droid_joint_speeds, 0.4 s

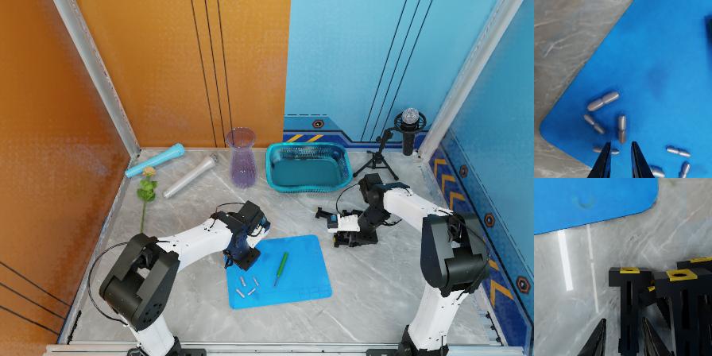R joints 8 109 73 -53 -14 -79, 335 -214 33, -1 25 -97, 100 -4 -2, 32. L joints -35 97 60 -43 1 6, 267 116 35, 14 -11 -98, -65 -76 -1, 19. Camera -132 55 900, 64 0 -77, 0 -100 1

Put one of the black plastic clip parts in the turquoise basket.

[0.00, 0.04, -0.06, 0.10, 0.00, 0.00, 0.67, 0.00, 0.00, 0.00, 0.00, 0.00, 0.00, 0.80]
